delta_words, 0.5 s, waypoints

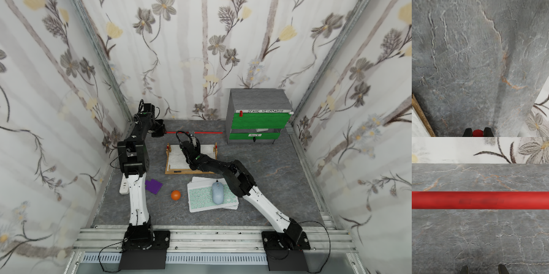R -69 844 641, -3 35 94, 100 0 3, 21. L -240 790 670, 26 88 41, -2 -42 91, 10. Camera 878, 1 78 63, 100 -2 0

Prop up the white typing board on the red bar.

R right 1 up 3 tipaway 0 close 2 L left 4 down 1 near 1 tipaway 0 close 10
